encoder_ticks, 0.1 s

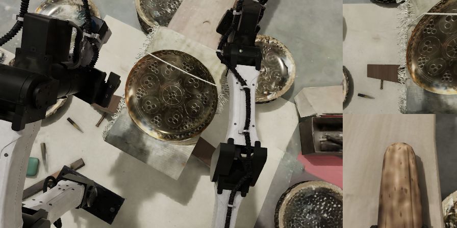R joints 21 152 144 -28 2 20, 653 51 285, 76 27 -59, 13 -96 -26, 35. L joints 13 76 97 -83 7 12, 273 243 468, 48 0 -88, 0 -100 0, 94. Camera 155 2 1039, 20 10 -98, 47 -88 0
2291,3776,3681,1731,2068,2278,35,2197,2915,3157,1099,2122,2179,94

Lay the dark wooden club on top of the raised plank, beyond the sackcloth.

2298,3802,3696,1759,2059,2273,30,2197,2915,3157,1099,2122,2179,94
